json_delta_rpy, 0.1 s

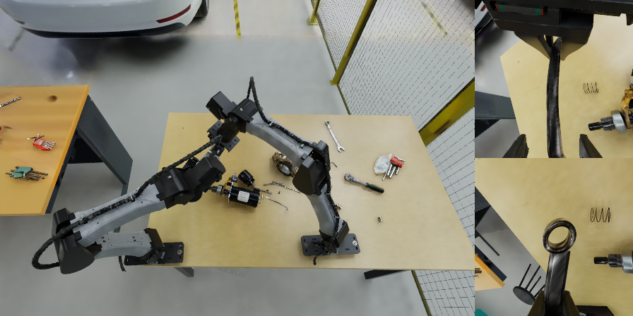R 327 87 196, 13 42 -90, -59 -69 -41, 15. L 228 126 233, 77 -6 -63, -43 -78 -45, 42. Camera -185 38 957, 52 -3 -86, -5 -100 1

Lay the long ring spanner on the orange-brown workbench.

{"right": {"position": {"x": -0.3, "y": -0.4, "z": -0.2}, "rotation": {"roll": -0.1, "pitch": 0.1, "yaw": 0.0}, "grip": 0.00}, "left": {"position": {"x": 6.2, "y": 0.1, "z": -5.5}, "rotation": {"roll": 0.1, "pitch": -0.2, "yaw": 0.3}, "grip": 0.40}}
